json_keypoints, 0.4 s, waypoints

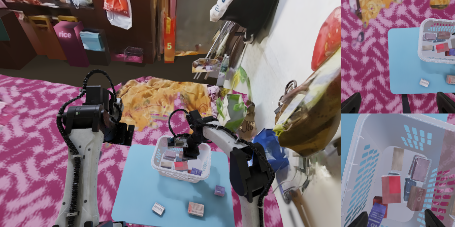R 380 24 165, -3 37 -93, 98 18 4, 69. L 277 269 403, 44 -2 -90, -3 -100 1, 94. Camera -81 64 934, 68 4 -73, 10 -99 3
{"right": {"points": [383.7, -21.2, 276.3, 336.2, 15.7, 163.3, 423.8, 31.8, 166.9]}, "left": {"points": [224.0, 271.4, 510.1, 275.8, 212.3, 403.1, 278.9, 325.9, 402.2]}}

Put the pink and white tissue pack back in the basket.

{"right": {"points": [384.2, -21.4, 283.6, 336.7, 15.8, 170.4, 425.7, 32.3, 174.7]}, "left": {"points": [223.9, 271.4, 510.2, 275.6, 212.0, 403.2, 278.9, 326.0, 402.3]}}
